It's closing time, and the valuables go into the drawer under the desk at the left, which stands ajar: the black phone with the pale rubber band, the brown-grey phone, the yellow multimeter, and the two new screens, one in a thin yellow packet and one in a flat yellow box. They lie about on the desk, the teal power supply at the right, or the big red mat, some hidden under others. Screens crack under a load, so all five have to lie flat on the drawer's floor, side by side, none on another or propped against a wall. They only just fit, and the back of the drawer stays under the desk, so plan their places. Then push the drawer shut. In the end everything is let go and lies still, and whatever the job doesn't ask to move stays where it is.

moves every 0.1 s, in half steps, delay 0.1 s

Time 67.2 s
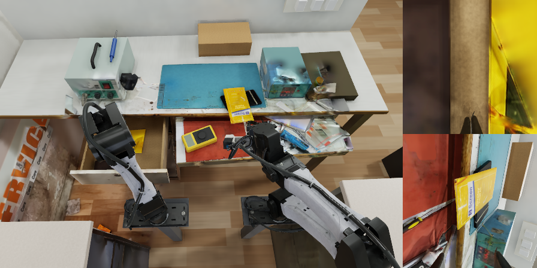C561 R538688360487552585494414551043 L409737353472596507502493600000

L500498566524510497500
L499492575526510497500
L498490579528512495500
L498490583528512495500
L496490587530514494500
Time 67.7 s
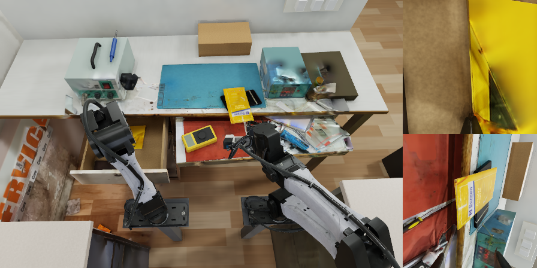C561 R538688360487552585494414551043 L408738362471594521505480598000

L499492577526514495500
L502492564521514493500
L503492556519512494500
L503492556520512496500
L504492546516512496500
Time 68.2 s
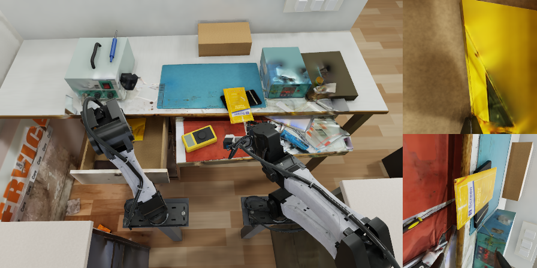C561 R538688360487552585494414551043 L407738371472590533508468594000

L504492534509510495500
L503492528505508495500
L503492528505508495500
L503492526506508497500
L503492524506508497500
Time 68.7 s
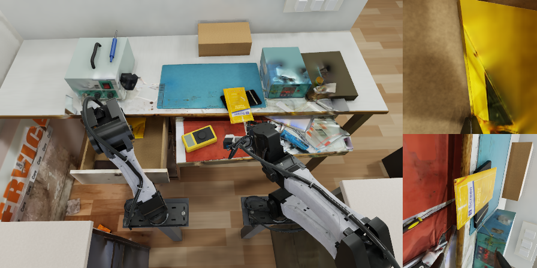C561 R538688360487552585494414551043 L407738373474590536509465593000

L508474497500504498500
L512456470492500499500
L513442460493508505514
L510430467500518514508
L510436465502530518510
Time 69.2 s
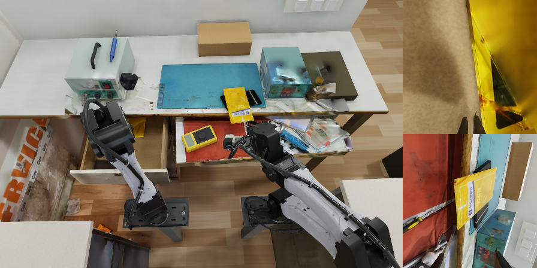C561 R538688360487552585494414551043 L410732370477591535514468594010

L515448460500540520500
L515454460501546522512
L516454464503550522509
L512452468505550524513
L512452470507552523509
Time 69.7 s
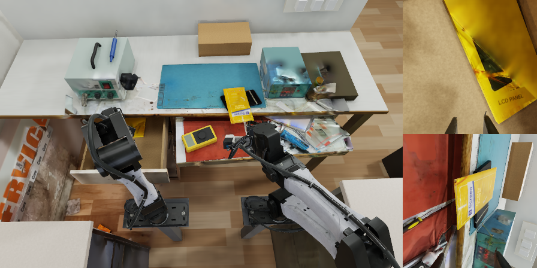C561 R537688360487552585494414551043 L414723364478588542543470585027

L519456472507552523512
L521458473505552524509
L523462477505552524513
L523466477505552524509
L527474473503552522513
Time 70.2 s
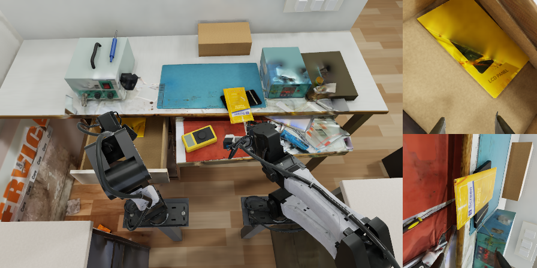C561 R537688360487552585494414551043 L417715362483583553572474564047

L531476472503552522510
L531476476505552522514
L534476478505552522510
L534478480505552522513
L536480480505554522509
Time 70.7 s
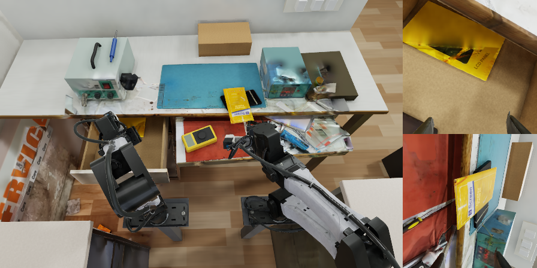C561 R537688360487552585494414551043 L422710360491580559592483537070

L536480482505552522513
L538482481507552521510
L538480481507552521514
L538480479507552521510
L526486485506538515500
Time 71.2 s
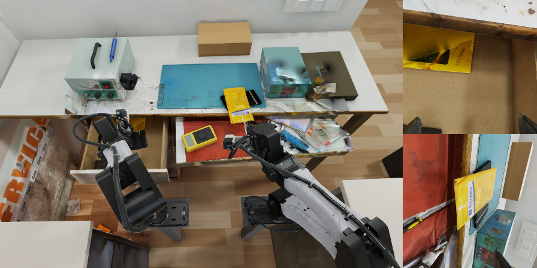C561 R537688360487552585494414551043 L429706358504579561600495501091

L513490490507522511500
L505494491505510505500
L501494492504504503500
L501494492
L499494492
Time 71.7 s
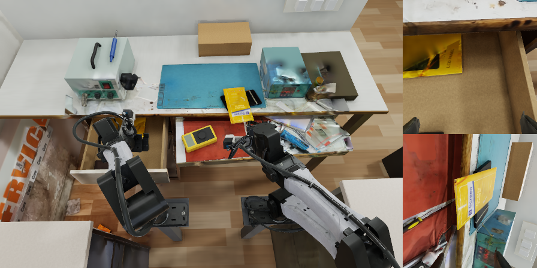C561 R537688360487552585494414551043 L430705359505578562600498493091

L501500492
L503506492
L503506494
hold
hold
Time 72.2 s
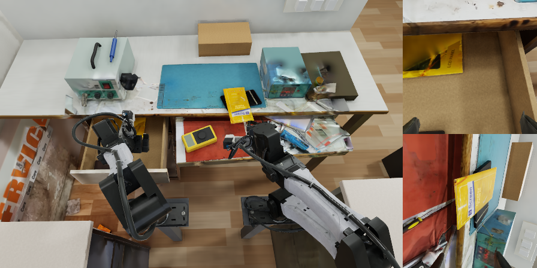C561 R537688360487552585494414551043 L430705358505577563600499494091

hold
hold
L520500498502516498500
L540498495503532496500
L554496495506546497500
L558492499510552497500
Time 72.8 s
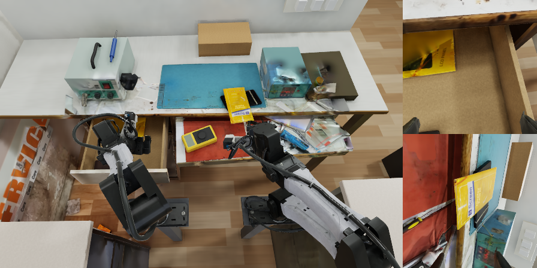C561 R537688360487552585494414551043 L435706356514578561598495483091

L559490503512556499500
L559488505514556498500
L560486509514558498500
L558480511516558498500
L557474517518560500500
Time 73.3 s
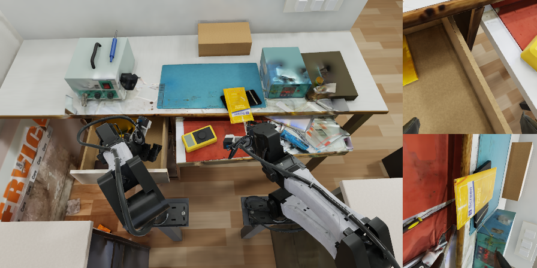C561 R537688360487552585494414551043 L447707353538575554587490452091

L555472520520560500500
L555474520522560499500
L555476518522558497500
L552478516520554498500
L544478517520548500500
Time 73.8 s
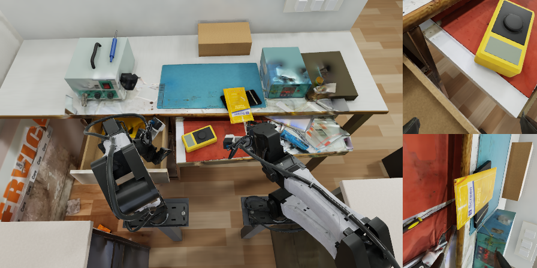C561 R537688360487552585494414551043 L459706352558570541565490424091

L536480518518542500500
L523482519516528500500
L519484520514524498500
L518484518510522499500
L520486518510522499500
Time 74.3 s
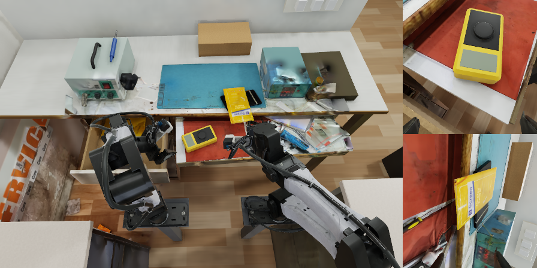C561 R537688360487552585494414551043 L464705353566568533549494413091

L518486518510522499500
L518486516508520497500
L518488518510520497500
L512488519510516499500
L508488519508510499500
